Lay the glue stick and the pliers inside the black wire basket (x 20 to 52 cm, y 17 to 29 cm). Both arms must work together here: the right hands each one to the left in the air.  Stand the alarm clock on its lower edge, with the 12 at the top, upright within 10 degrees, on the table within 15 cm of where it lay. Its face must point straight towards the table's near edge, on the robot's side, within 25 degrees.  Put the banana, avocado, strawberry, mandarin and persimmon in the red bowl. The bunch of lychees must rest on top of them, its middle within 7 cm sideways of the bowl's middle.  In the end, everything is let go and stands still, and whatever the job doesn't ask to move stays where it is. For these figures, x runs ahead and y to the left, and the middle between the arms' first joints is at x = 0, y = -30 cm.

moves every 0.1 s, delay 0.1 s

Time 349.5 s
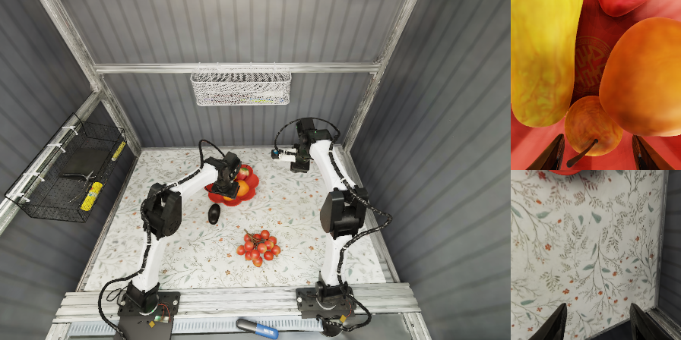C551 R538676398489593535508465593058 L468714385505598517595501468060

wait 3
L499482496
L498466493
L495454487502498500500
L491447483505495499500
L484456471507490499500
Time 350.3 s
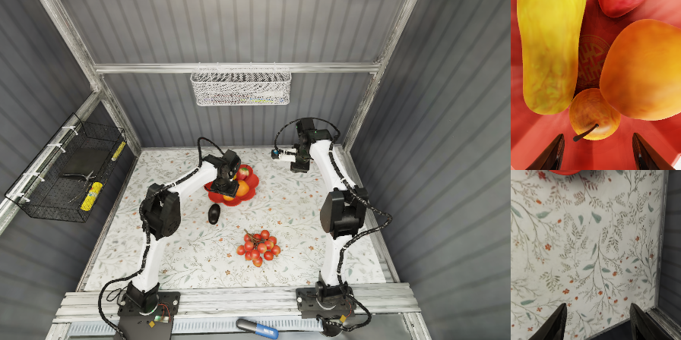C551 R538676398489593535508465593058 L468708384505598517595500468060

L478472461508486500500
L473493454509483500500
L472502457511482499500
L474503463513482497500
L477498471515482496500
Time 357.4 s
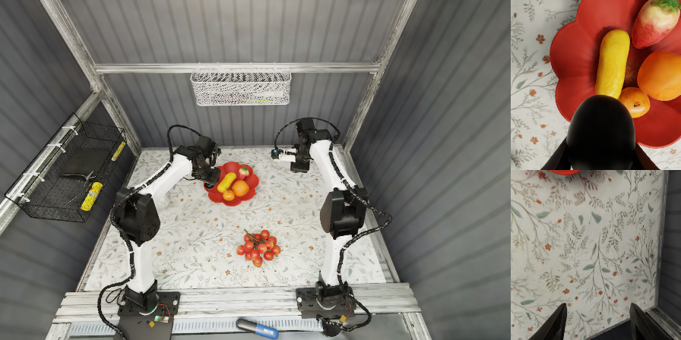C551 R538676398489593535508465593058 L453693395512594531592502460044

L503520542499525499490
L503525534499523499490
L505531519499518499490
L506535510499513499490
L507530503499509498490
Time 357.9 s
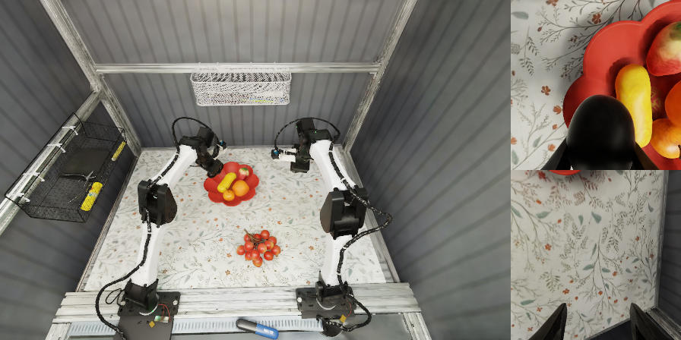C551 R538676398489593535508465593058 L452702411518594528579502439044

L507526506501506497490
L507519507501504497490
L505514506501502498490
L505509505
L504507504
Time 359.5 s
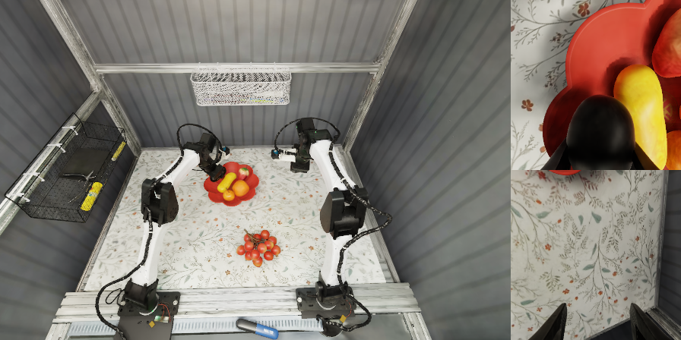C551 R538676398489593535508465593058 L454710412522594527576501435044

L500499500500500500514
hold
hold
hold
hold
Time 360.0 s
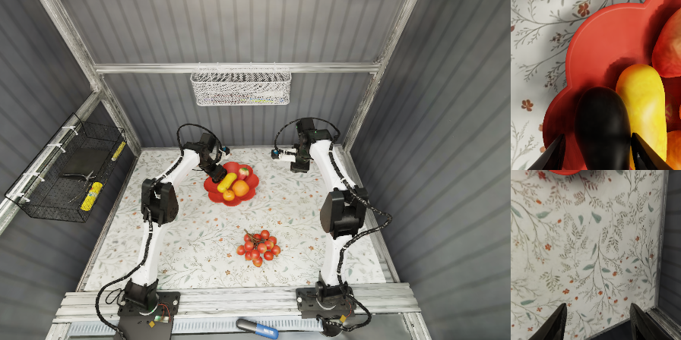C551 R538676398489593535508465593058 L454710412522594527576501435058

hold
L496484496
L492470492
L492459485500507500500
L493448480501514501500
L501446469502524501500
L510448459502531501500
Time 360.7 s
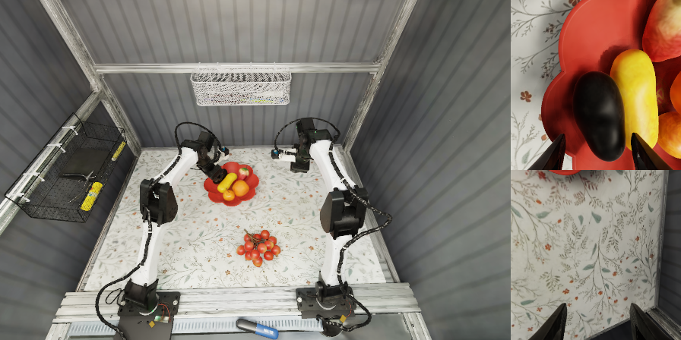C551 R538676398489593535508465593058 L453706408522595521570500429058

L520455444502539501500
L528466432500544501500
L537476421499549501500
L541479419500551500500
L540480418500550499500
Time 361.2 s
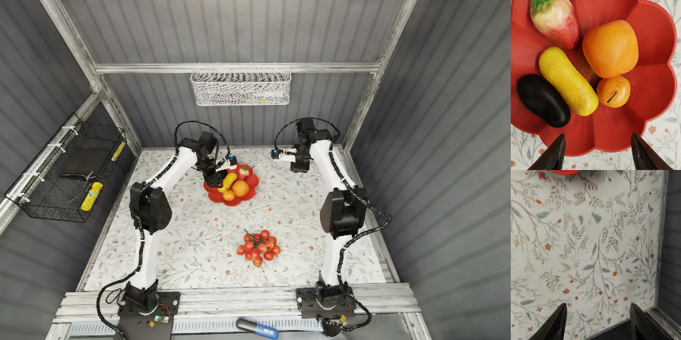C551 R538676398489593535508465593058 L461695388527596509529500404058

L538479419501548497500
L537480420501546496500
L535481420500544496500
L532482425500539495500
L529483429499535495500
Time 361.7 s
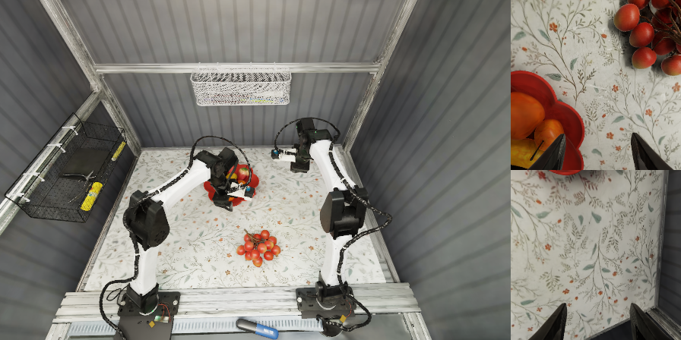C551 R538676398489593535508465593058 L477693359528595491470500405058

L522483438499529496500
L518483445499524496500
L508485462498515497500
L500487476498508498500
L495488486498504499500
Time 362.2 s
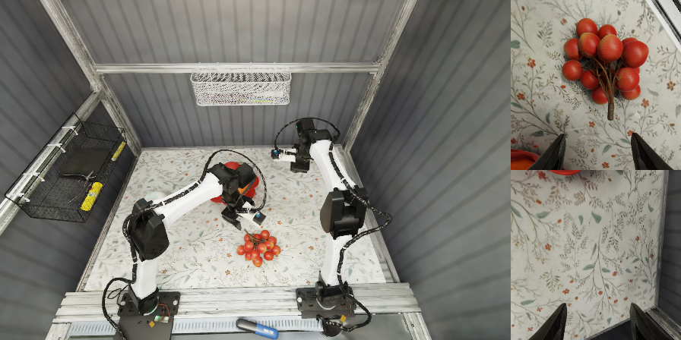C551 R538676398489593535508465593058 L488691341527594481440501420058

L493488490
L494488490
L494488491
L495489492
L497491494
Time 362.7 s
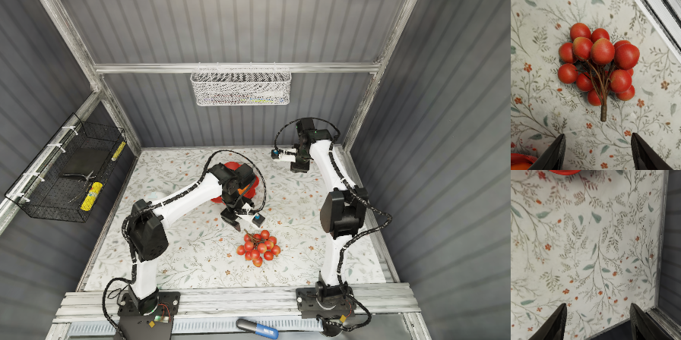C551 R538676398489593535508465593058 L487689339527594480438501421058

L498496497
L499501499
L500503500
L501503501
L501503501
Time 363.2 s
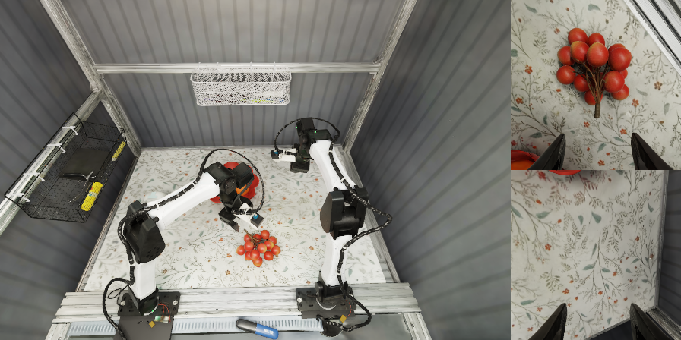C551 R538676398489593535508465593058 L486687337527594479438501422058

L501503501
L501503501
L501503501
L501503501
L501503501
L501503501
L503514499500499500485
L506525496500499500485
L509531495500500500492
L513527497
L516521499503499497500
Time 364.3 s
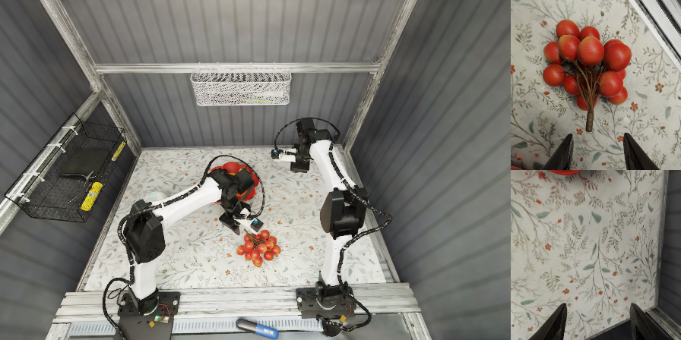C551 R538676398489593535508465593058 L486695336525594477438497422044

L514519500503499497500
L511512501502499498500
L508506503502499498500
L506503503
L504503501
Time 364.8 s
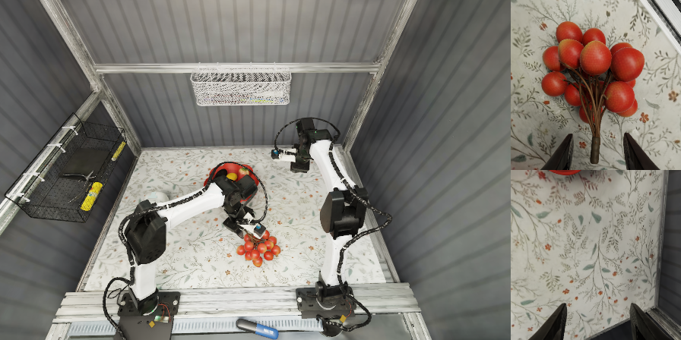C551 R538676398489593535508465593058 L489700335527594479438500422044

L503503500
L503502500
L502502500
L502502500
hold
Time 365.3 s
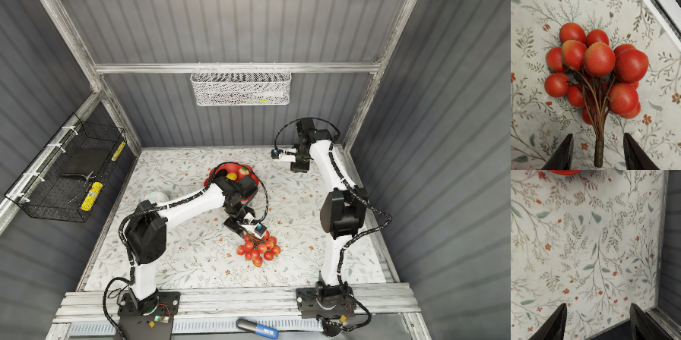C551 R538676398489593535508465593058 L490700335528594479438501421044

hold
hold
hold
hold
L500499500500500500460
L500499500500500500460
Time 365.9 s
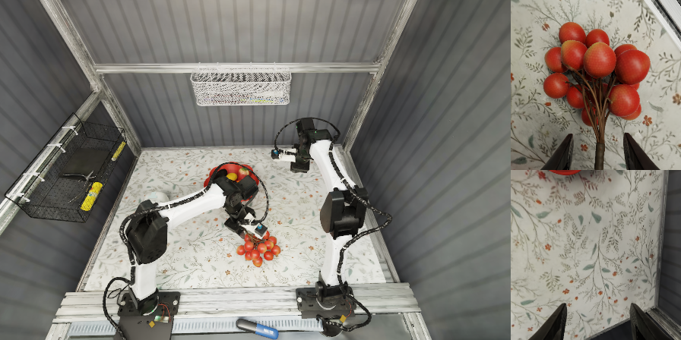C551 R538676398489593535508465593058 L490701335528594479438501421033

L500499500500500500478
L500499500500500500492
L500499500500500500493
L500499500500500500493
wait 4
L500490500
L500481500
L498468505500494500493
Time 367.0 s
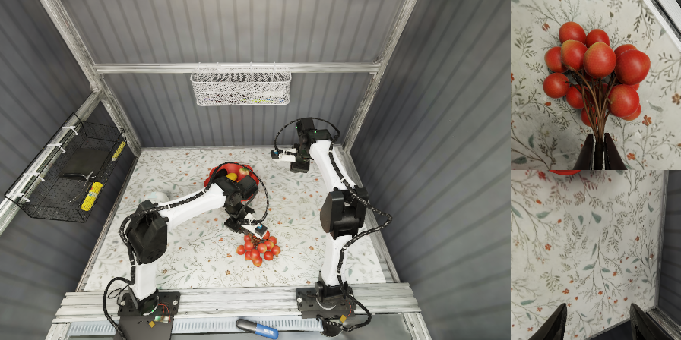C551 R538676398489593535508465593058 L490700335528594479438501421008

L495461508500488501493
L486462518499480502493
L479465528499474503493
L468467545499467503493
L464467556499463503493
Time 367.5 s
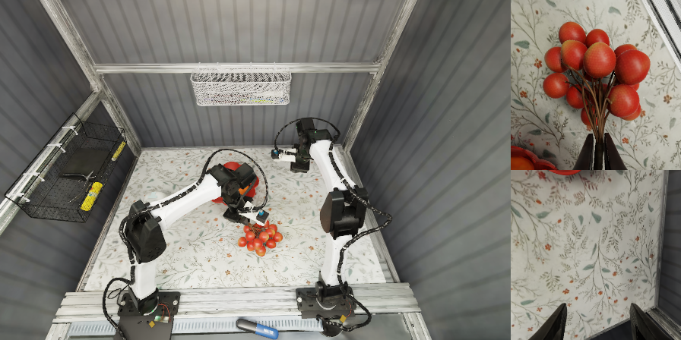C551 R538676398489593535508465593058 L489688341531594484453501412008

L461471565499459502493
L460477569499457501493
L458486570498456500493
L458488571498456499493
L462492567499457498493
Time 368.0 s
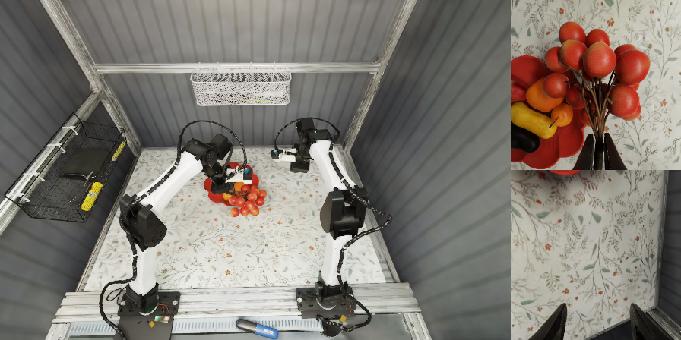C551 R538676398489593535508465593058 L475677368536593502504501400008

L466494563500459497493
L472501552499463497493
L477505546499465497493
L483513533497472499493
L489519525496478501493
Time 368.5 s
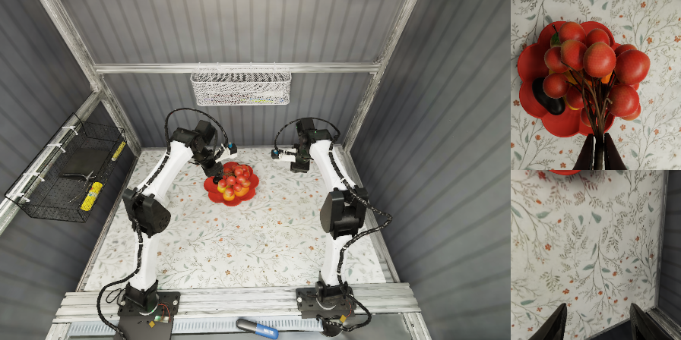C551 R538676398489593535508465593058 L463677388534593515549496413008

L494519518499486501493
L496517514502491501493
L495509512504494500493
L495501510504496500493
L494498507504497501493
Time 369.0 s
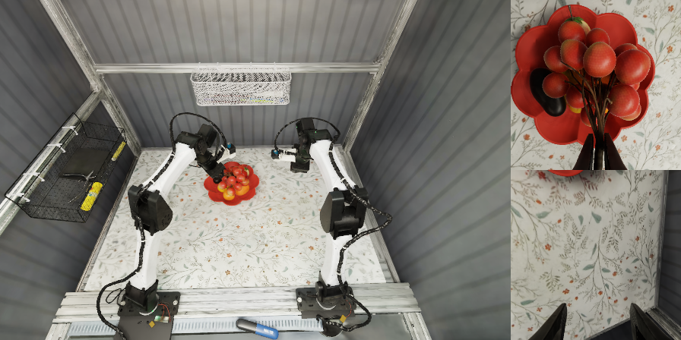C551 R538676398489593535508465593058 L463685392532594515561492421008

L493498505503497501493
L493498505503498501493
L493498504502498502493
L493498504502498502493
L493498504502498502493
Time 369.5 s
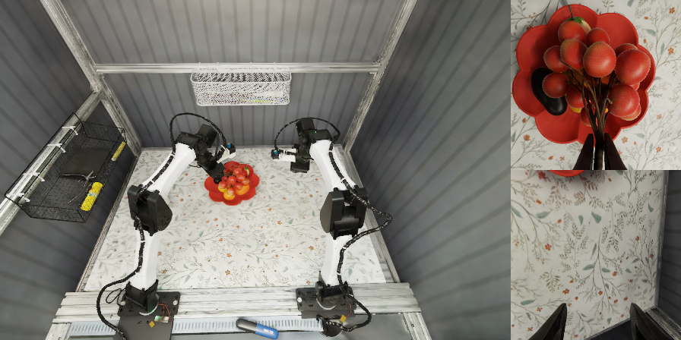C551 R538676398489593535508465593058 L463685392532593516561492421008

L495497503
L496497502
L498497500
L499497499
L500497499
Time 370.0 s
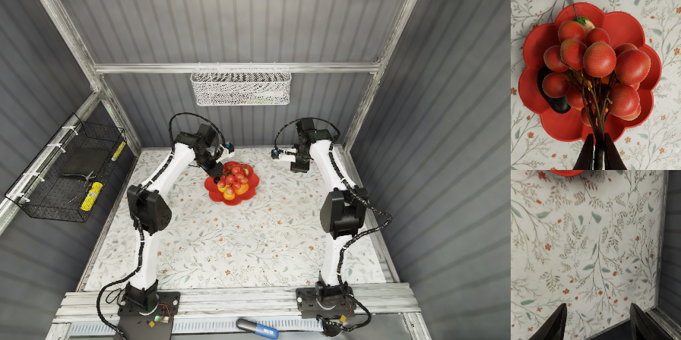C551 R538676398489593535508465593058 L462685393531594518563494422008

L500497499
L500498499
L500498499
L500498499
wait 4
L501499500500500499533
L501499500500500499533
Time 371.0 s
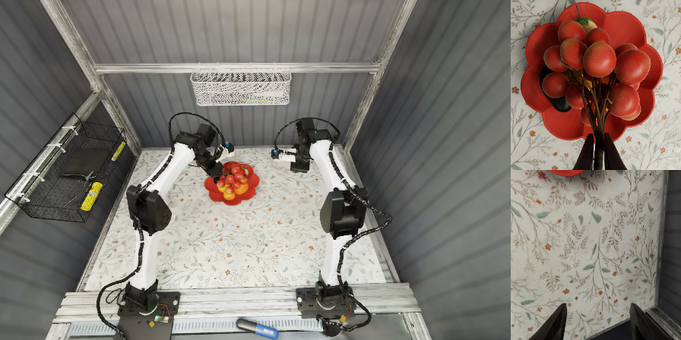C551 R538676398489593535508465593058 L461685393530594518563495423012

L501499500500500499524
hold
hold
hold
hold
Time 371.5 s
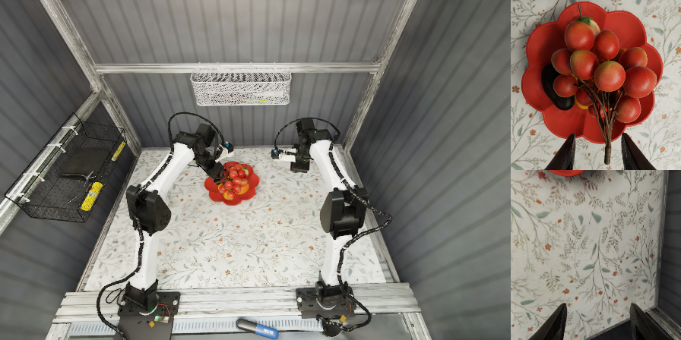C551 R538676398489593535508465593058 L461685393530594518563495423040

hold
L496485497
L491469494
L480462495501497499500
L471467496500494500500
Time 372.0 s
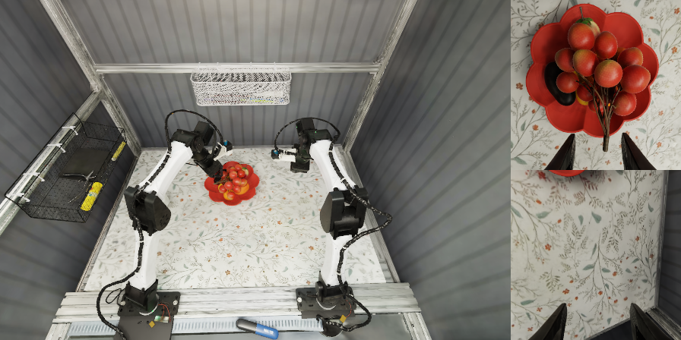C551 R538676398489593535508465593058 L459679393530593520564496423040

L456490497496490501500
L447501500496487501500
L439508506498485501500
L437511511500485500500
L444510517502487500500
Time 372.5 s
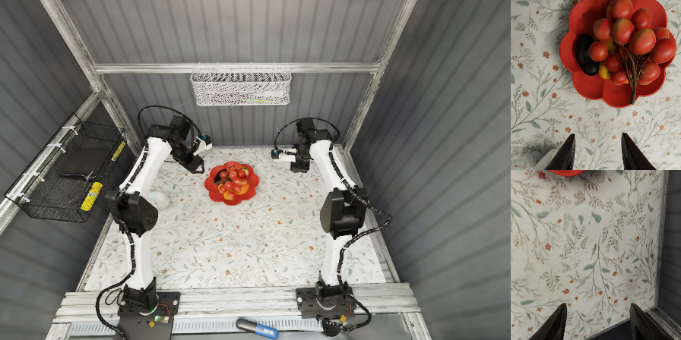C551 R538676398489593535508465593058 L439675392526594521575494435040

L450510518503490500500
L472506514503495500500
L489504508
L501501505
L505501504
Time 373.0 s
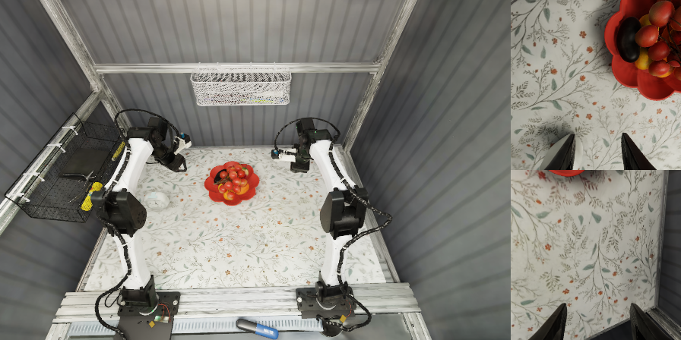C551 R538676398489593535508465593058 L422677396523594525584494446040

L505500503
L505500503
L505500503
L504501502
L502501501
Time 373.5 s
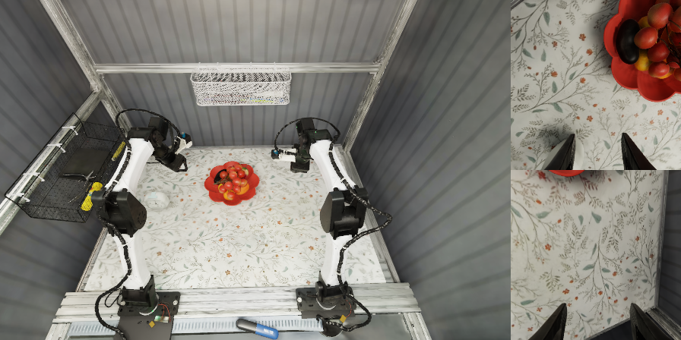C551 R538676398489593535508465593058 L423677396523594526583495444040

hold
hold
hold
hold
hold
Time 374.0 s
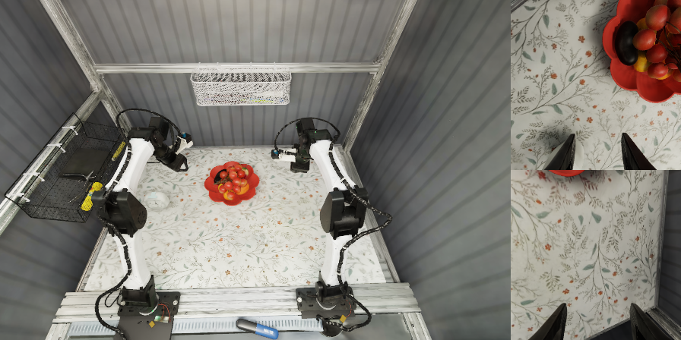C551 R538676398489593535508465593058 L424677397523593527583495444040

hold
hold
hold
hold
hold
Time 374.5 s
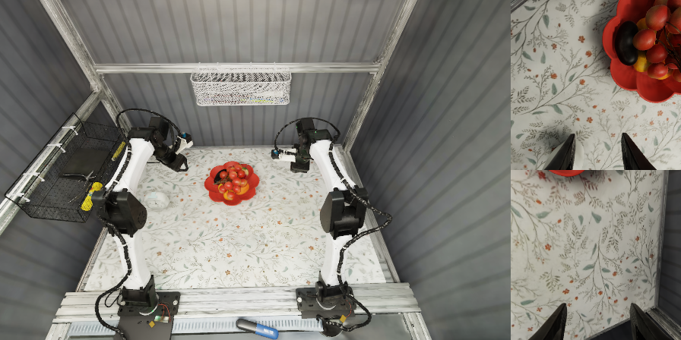C551 R538676398489593535508465593058 L424677397523593527583495444040

hold
hold
hold
hold
hold
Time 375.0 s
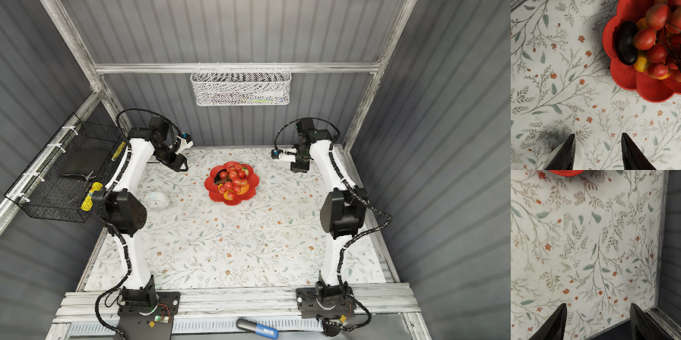C551 R538676398489593535508465593058 L424677397523594527583495444040

done
